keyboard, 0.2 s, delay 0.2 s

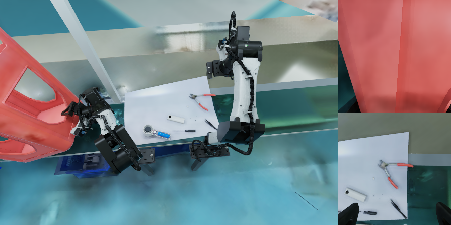R 215 530 486, -6 88 46, 99 1 11, 94. L -479 649 324, -95 28 -12, -28 -96 4, 81. Camera 1510, -1 88 47, 100 2 0

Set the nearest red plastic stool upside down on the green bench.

L> a14 f21 w9 e3 l1 x41
